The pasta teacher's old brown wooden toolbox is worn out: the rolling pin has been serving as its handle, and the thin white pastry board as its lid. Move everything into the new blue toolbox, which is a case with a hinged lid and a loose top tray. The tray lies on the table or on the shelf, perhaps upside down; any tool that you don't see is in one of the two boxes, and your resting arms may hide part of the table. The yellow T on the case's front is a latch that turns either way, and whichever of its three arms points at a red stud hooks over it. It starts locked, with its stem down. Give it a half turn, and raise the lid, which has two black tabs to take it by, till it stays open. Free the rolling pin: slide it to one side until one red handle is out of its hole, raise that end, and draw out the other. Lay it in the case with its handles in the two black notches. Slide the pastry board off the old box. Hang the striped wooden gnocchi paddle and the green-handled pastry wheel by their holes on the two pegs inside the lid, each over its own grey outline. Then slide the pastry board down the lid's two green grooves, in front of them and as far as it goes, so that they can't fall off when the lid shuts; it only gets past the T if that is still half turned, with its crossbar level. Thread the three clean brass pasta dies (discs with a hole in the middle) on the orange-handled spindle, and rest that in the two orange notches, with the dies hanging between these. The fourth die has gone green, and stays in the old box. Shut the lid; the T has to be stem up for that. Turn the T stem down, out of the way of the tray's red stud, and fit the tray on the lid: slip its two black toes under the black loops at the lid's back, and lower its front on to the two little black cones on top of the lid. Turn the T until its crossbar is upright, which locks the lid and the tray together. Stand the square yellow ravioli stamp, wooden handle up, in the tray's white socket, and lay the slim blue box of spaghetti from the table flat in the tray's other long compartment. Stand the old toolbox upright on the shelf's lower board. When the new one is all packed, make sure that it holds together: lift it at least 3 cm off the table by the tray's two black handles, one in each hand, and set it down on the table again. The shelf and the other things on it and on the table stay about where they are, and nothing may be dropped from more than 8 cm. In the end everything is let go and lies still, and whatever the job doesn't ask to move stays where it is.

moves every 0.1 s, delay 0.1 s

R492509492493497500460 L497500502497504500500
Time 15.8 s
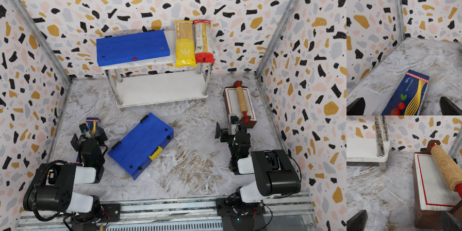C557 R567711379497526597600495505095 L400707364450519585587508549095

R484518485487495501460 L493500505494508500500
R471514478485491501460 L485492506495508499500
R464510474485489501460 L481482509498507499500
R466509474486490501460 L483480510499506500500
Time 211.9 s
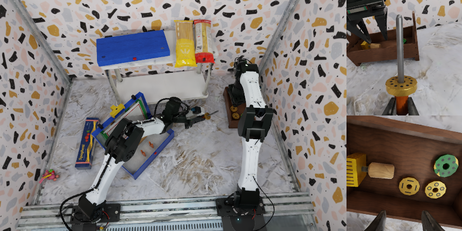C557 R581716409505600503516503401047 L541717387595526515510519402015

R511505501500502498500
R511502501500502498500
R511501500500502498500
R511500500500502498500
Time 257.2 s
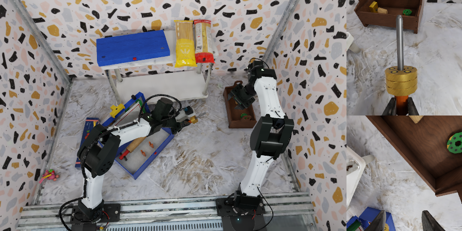C557 R572698395473595517567531433047 L519711376577557529531506405015

R519512514511487487500 L458506479489485516490
R517511512509488489500 L462510480489486515490
R518507514511488488500 L459511478489486516490
R519504516513487487500 L456512477489485516490
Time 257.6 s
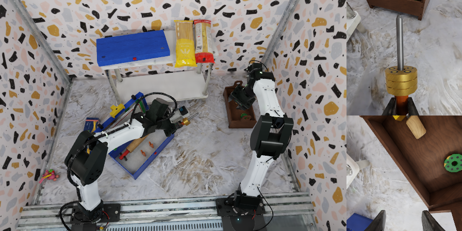C557 R575703398479596521577529443047 L510707371567567532541503409015

R517505513511489488500 L459514478489486515490
R517503513512488488500 L456513476489485516490
R518500516514487487500 L454512476489485516490
R517498514513489488500 L457514477490486515490
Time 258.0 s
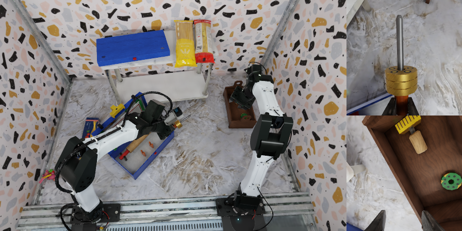C557 R578707401485595526585526454047 L500706366555576534551501414015

R517495514514488488500 L455514475489486516490
R517493515515488487500 L452515475489485517490
R515491514515489488500 L453516475490485516490
R515489514516489487500 L450516473490485516490
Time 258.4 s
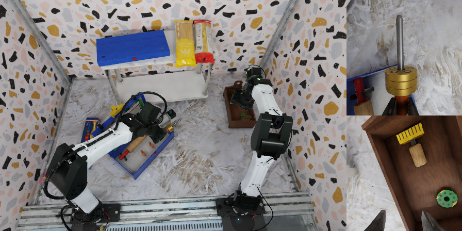C557 R581712404489594532592522466047 L489706359542585533560501420015

R516487516517488487500 L448516472490484516490
R516487516517488487500 L448516472490485516490
R517487518518487485500 L446516470490485516490
R517487518519487485500 L448516470491486516490
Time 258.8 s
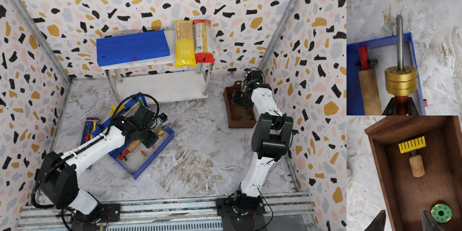C557 R583714406493592539596517477047 L479705353532589532568502427015

R515484516518488486500 L455515473492487514490
R516484517518488486500 L462517477494489512490
R517484517519487485500 L467519481495491510490
R515488515518489486500 L473525485496493509490
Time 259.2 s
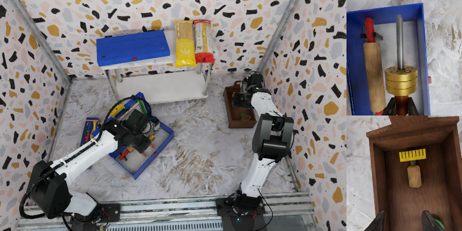C557 R586716409496587548599509492047 L469706346523593530574504433015

R513491513515491488500 L479527489496494508490
R511489513514493490500 L485526492497496507490
R510485512512495492500 L489521496498496505490
R509487510510497494500 L490519497499496505490
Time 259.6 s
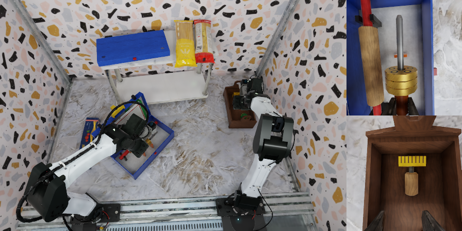C557 R587719411498584555600503500047 L467710344520594529575504434015

R508489509508499496500 L490520497498497505490
R508493507506499497500 L489522495497497506490
R507498506504500497500 L488523494497497506490
R507501506504500497500 L488524494497497506490
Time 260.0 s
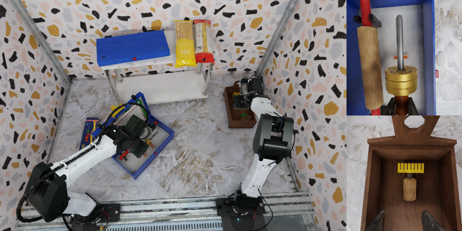C557 R588718413498582557600502501047 L467712344520593529576504435015

R506501505503500497500 L488522494497497506490
R506500505503500498500 L489519495497497506490
R505499504503500498500 L489517496497497506490
R505498504503500498500 L489517495497497506490
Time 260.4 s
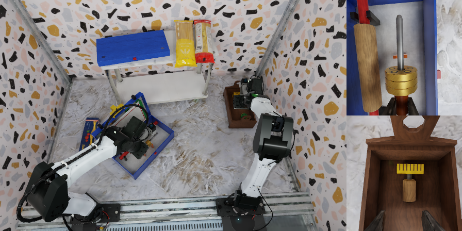C557 R588719413498582557600501501047 L467713344520593529576504435015

R506498504503500498500 L488517494496497507490
R506498504503500498500 L488517494496497507490
R505498503503500498500 L489515495496497506490
R504499502 L492511495497498504490
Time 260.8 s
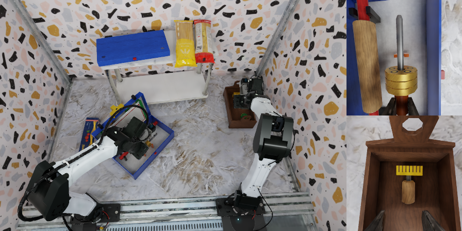C557 R589718414499581559600501501047 L465716343517594528576505436015

R502501500 L495505497499499503490
R501502499 L497502498
R500501499 L498500498
L499500498
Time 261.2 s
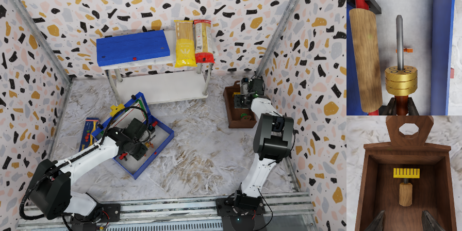C557 R589718414500580560600500501047 L464717343515595528577507437015

L500500498
hold
hold
hold
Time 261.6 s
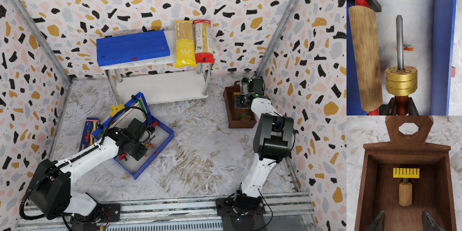C557 R589718414500580560600500501047 L463717343514595527577507437015

R500503503500500500491 L502503501500499499490
R501506507501500500490 L503506501
R501509510501500500494 L503509500
R502510512 L504510501
R502507513 L503507500
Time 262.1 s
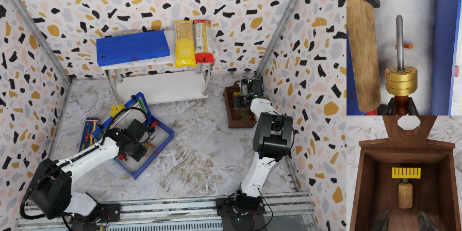C557 R589722415499581558600500501038 L463720342513596526578506437015

R502503516503500499500 L503504499
R502499517504500499500 L501502497
R502498516504500499500 L499499496
R501496513503500499500 L499499495
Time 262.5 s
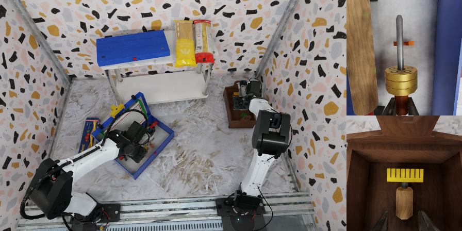C557 R590726417500581558600500501038 L462721341514595527578506438015

R500496512503500499500 L498499494
R500496512503500500500 L497499493
R499497511 L497499493
R499498512 L495499491
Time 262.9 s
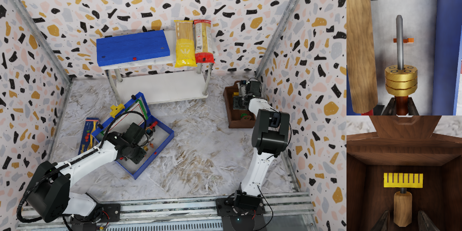C557 R590727418500581558600499501038 L462721340514595528578506438015

R498499512 L494499491
R498497512 L495499492
R498498509 L498497495
R499498507 L499496497
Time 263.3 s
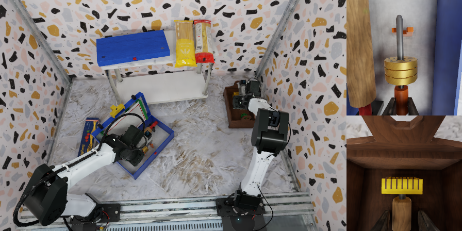C557 R590727420500581559600499501038 L460722338514595527578506438015

R499498506 L500496498
R498498506 L500496498
R498498506 L500496498
R499498505 L500497498
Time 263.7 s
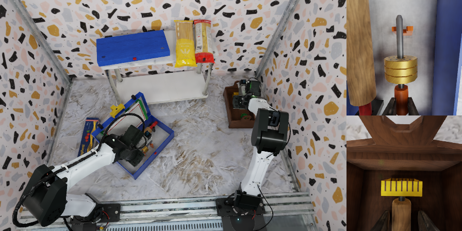C557 R590727420500580560600499501038 L460721338514595527578506438015

R499498503 L500498499
R499498502
R499498501
R499498501
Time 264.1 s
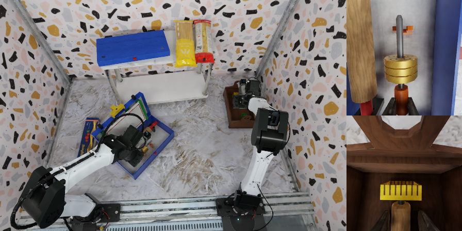C557 R591727421500580560600499500038 L460721337514595528578506438015

R499498501
R499498500
R498499500
hold
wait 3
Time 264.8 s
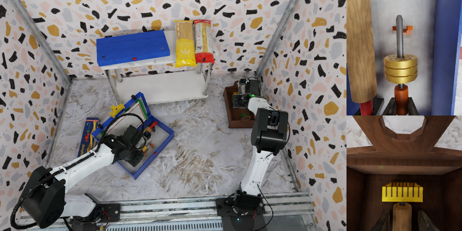C557 R590727421500580560600499500038 L460721337514595528578506438015

hold
R500500499500500500462 L501500500
R499500499499500500462 L502501500
R499500498499500500480 L502500500
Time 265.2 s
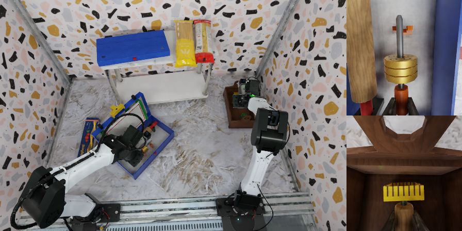C557 R590727421500580560600499500021 L460721337514595528578506438015

R499501497499500500480 L502501499
R499496495498500500480
R499490493
R498485490
R498479488497500500490
R499468485
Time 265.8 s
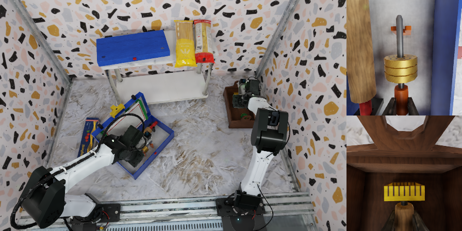C557 R590727420500581559600500500021 L460721337514595528578506437015

R500457486
R501447488504505499490
R502442491507509499490
R489451490508516499490
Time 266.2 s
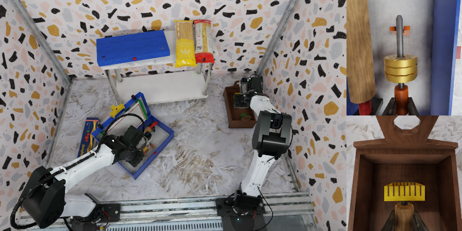C557 R590717415502582557600500497021 L460721337514595528578506437015

R474463487508521499490
R476479488505517500490
R476486490504521500490
R481485493505526500490
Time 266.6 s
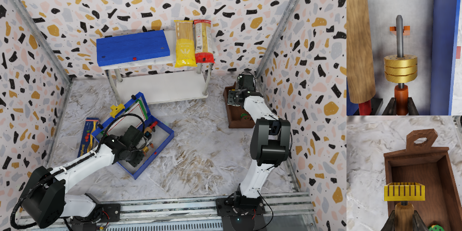C557 R579710413509580560599500484020 L460721337514595527578506437015

R481486489504531500490
R475486487504531500490
R480489485504533501490
R487490485504535500490
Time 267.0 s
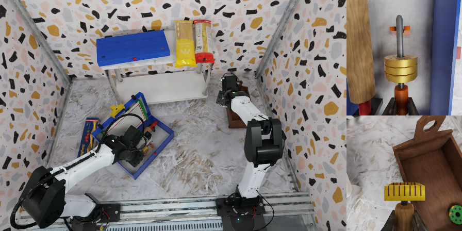C557 R569710410522580556593500464020 L460721337514595527578506437015

R492498483503536500490
R493509479500536500490
R494520476498535499490
R495522475497534499490
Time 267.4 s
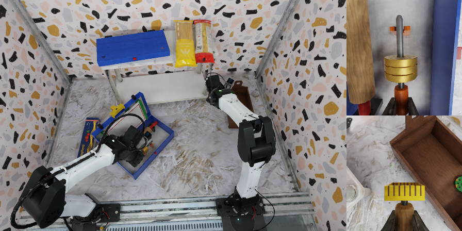C557 R562709406535580549578504438020 L460721337514595527578506437015

R497523476498532498490
R499523476499532497490
R502525476499530497490
R503525477498527496490
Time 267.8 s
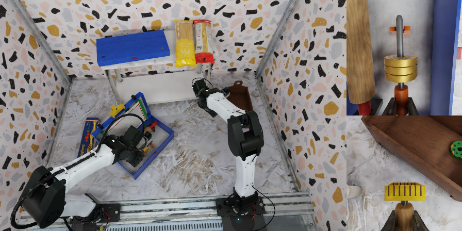C557 R557717400546582535558503418020 L460721337514595527578506437015

R506518481498520496490
R507514486498514495490
R507512489499510495490
R507508493499506495490
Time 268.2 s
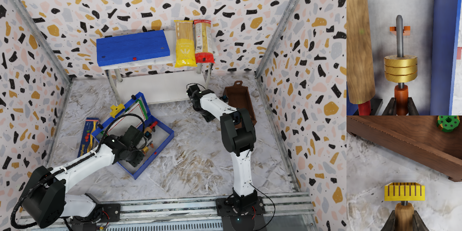C557 R555725396550583525541503409020 L460721337514595527578506437015

R507508494498503494490
R507508495498502494490
R508509495497501494490
R508511495497501494490
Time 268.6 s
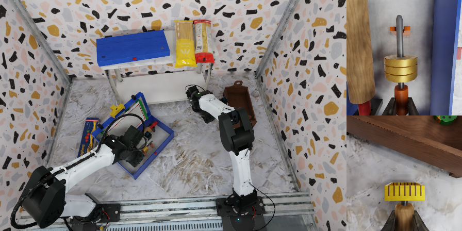C557 R555727396551583524538503408020 L460721337514595527578506437015

R508509495497500494490
R508510495497500494490
R509511493497500494490
R509511492496500494490
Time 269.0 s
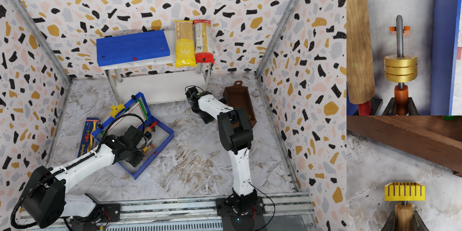C557 R555729396551582524538504407020 L460721337514595527578506437015

R509510491496500494490
R509507493497500494490
R509505492497500494490
R509504492496500494490
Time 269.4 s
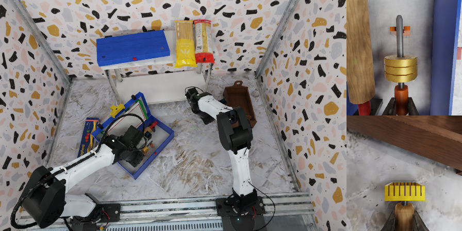C557 R555731396551583524538503407020 L460721337514595527578506437015

R509504492496500494490
R508503493496500494490
R507503493497500496490
R504501495498500497490
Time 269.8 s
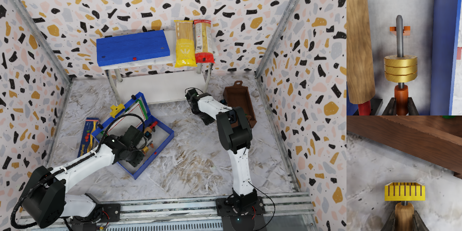C557 R557732395555581523538500407020 L460721337514595527578506437015

R502500496
hold
hold
hold
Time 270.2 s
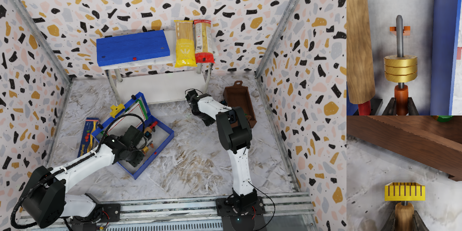C557 R558732394556580522538499407020 L460721337514595527578506437015

hold
R497494497499500500524 L500502502
R496489493498501500524 L501504503501500500490
R494480493498500500521 L501507503
R492471496 L501508502
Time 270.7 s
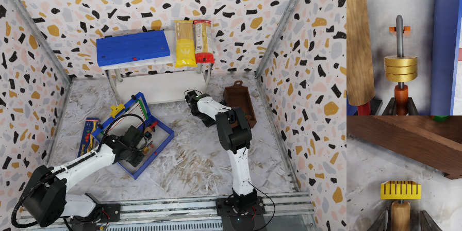C557 R557731392558580519538494408043 L461722337514595527578506437015

R488460503503498502500 L501507502
R486451506505496502500 L500507502
R477449508507489503500 L500508502
R469451507508482503500 L500508501
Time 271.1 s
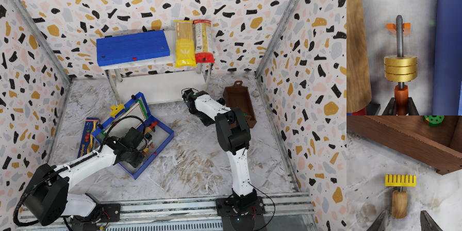C557 R554725391557580520540494409043 L460725337514595528578506438015

R463457506508476502500 L500506501500501501490
R461463506508473501500 L500503501
R461467508508472501500
R461467511509472501500
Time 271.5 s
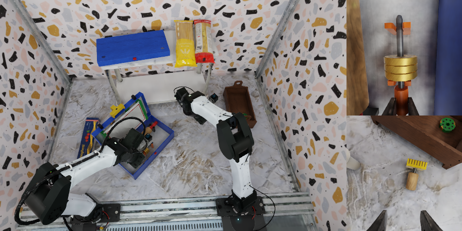C557 R543716390550579535559498420043 L461726337515595528578507438015

R461465512510472502500 L499501499
R459463511510471503500 L499501499
R458462510510471503500 L498501499
R457463509509471503500
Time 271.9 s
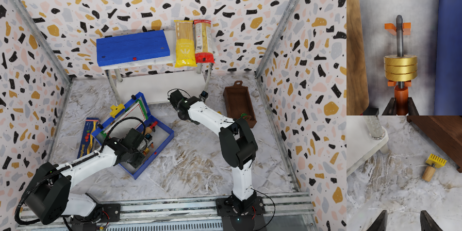C557 R532710390539577550579500439043 L461726338515595528578507438015

R455464508509471504500 L498501499
R454465506508470505500
R453465505508470505500
R452463505508469506500
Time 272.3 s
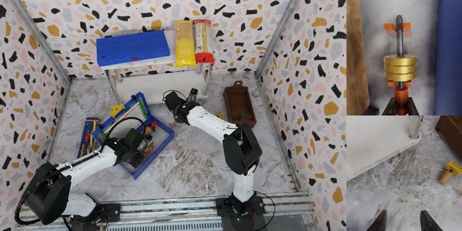C557 R520703389523575563594501465043 L461726338514595528577507437015

R451462505509469506500
R450462504509469506500
R450461503509469506500
R449460502509468506500 L499501498
